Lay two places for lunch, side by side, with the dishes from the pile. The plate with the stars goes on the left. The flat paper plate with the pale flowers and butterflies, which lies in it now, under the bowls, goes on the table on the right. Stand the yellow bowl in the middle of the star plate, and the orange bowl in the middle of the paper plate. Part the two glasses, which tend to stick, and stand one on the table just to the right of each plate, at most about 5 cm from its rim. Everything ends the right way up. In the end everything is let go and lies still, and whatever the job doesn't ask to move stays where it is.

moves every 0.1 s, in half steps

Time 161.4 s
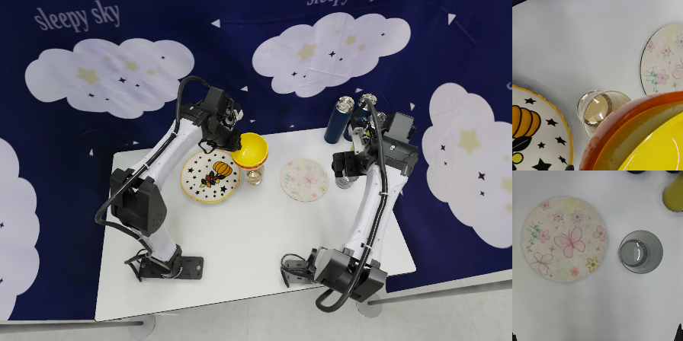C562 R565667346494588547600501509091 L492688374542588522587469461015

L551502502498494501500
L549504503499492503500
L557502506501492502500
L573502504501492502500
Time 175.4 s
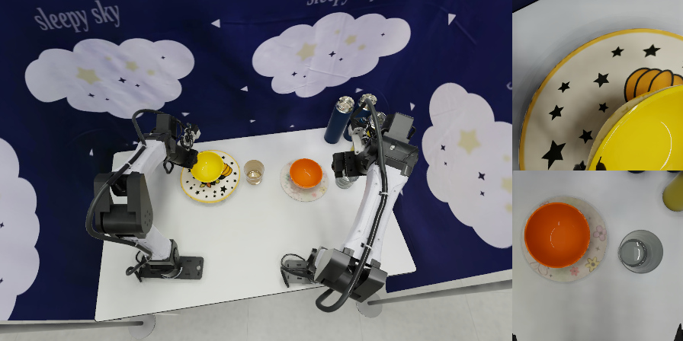C562 R565667346494588547600501509091 L449715377530590531590483460007

L503544485486498491495
L503542485486498491495
L501540486486498491495
L501540486486498491495
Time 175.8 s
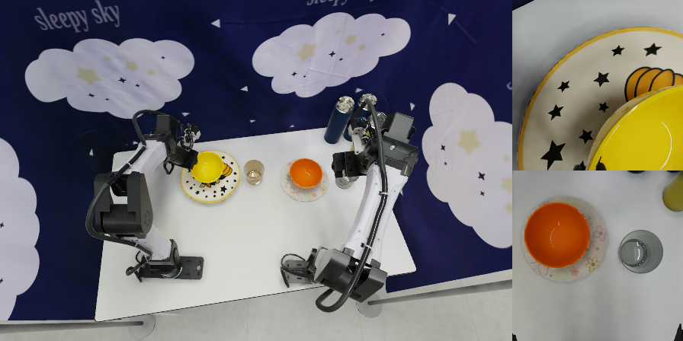C562 R565667346494588547600501509091 L449715377530590531590483460007

L501540486486498491495
L501540486486498491495
L503540485486498491495
L501540486486498491495
L502532487487498493495
L502524492492498493495
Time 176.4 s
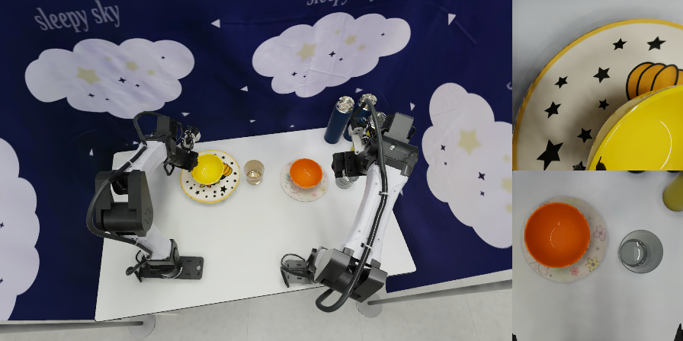C562 R565667346494588547600501509091 L449717376531591529590481461007

L502522492492500493495
L502522492492500493495
L502522492492500493495
L502522492490498494495
L502524492490498494495
L502522492490500494495
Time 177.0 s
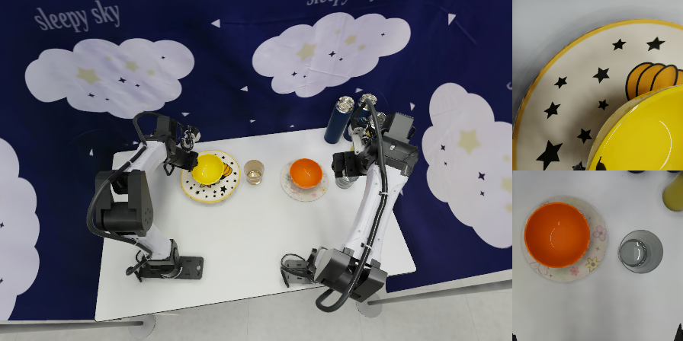C562 R565667346494588547600501509091 L449717376532590529590481461007

L502522492492500493495
L503520494492498493495
L502520492492498493495
L502520492493498495495
L502520492493498495495
L502520492493498495495
L502520492493498495495
L502520492493498495495
L501520493493500495495
L502514495494500497495
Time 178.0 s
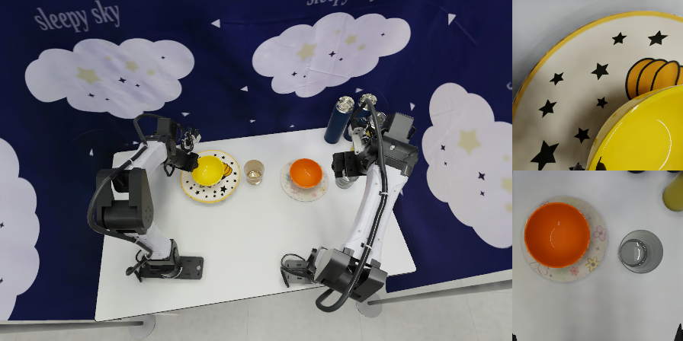C562 R565667346494588547600501509091 L449720375533591526590479461007

L501506497
hold
hold
L501508497495498496495
L503514496493498495495
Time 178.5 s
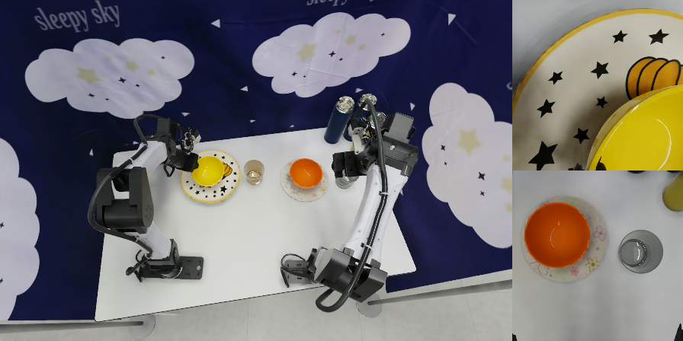C562 R565667346494588547600501509091 L449720375534591525590477462007

L504512498494498497495
L506504499
L505500502497498499531
L505500502497500499531
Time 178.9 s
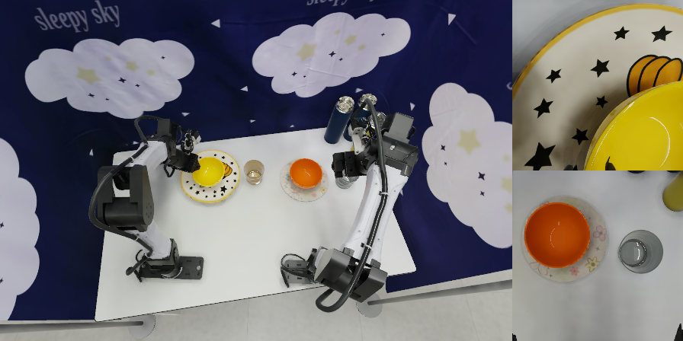C562 R565667346494588547600501509091 L449721375534591524590476463026

L505494502500500500520
L505488504504502503500
L505472509503500501500
L503458514
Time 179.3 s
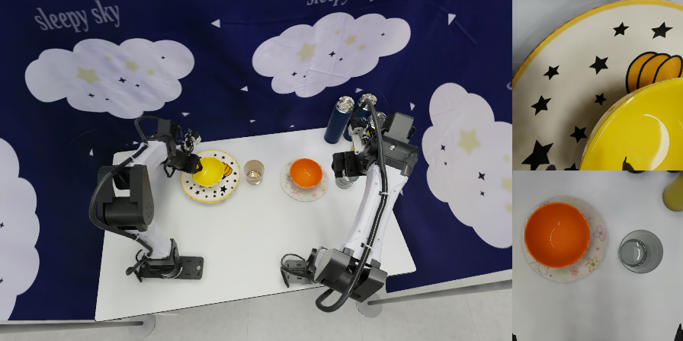C562 R565667346494588547600501509091 L450721374535591522590475463036

L503424519507500501500
L504398525513500500500
L508376511517500502500
L513362500522502507500
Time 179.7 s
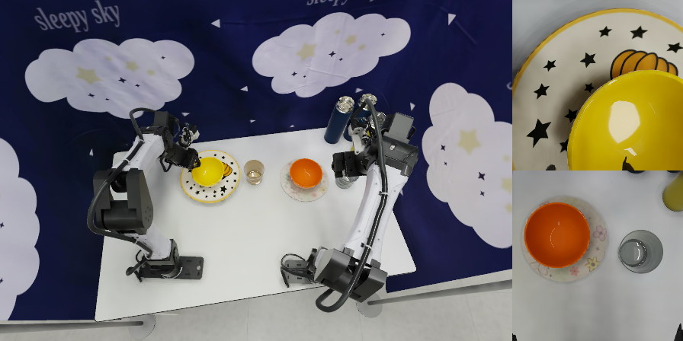C562 R565667346494588547600501509091 L450710373535591521590474464036

L518354479526500511500
L522358461529500516500
L516364446528498519500
L512368442527496522500
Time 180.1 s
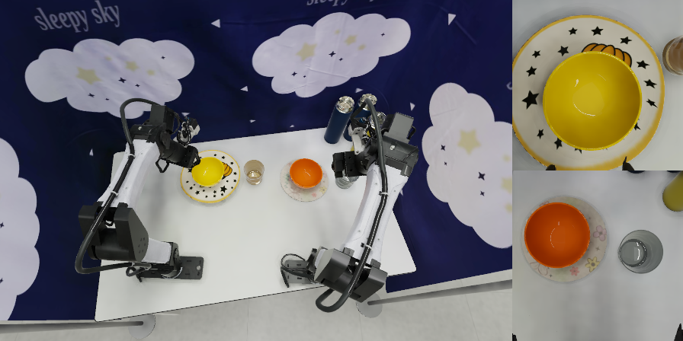C562 R565667346494588547600501509091 L454693365532591527590481460036

L504374444528494523500
L500376445531492524500
L493410470526492518500
L487444493518492513500
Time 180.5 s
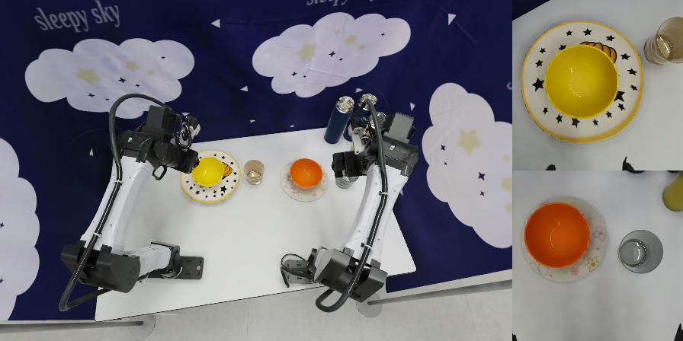C562 R565667346494588547600501509091 L456676355525589538591493458036

L486474503509492509500
L490482503506494508500
L493482504506496506500
L495482503506496506500
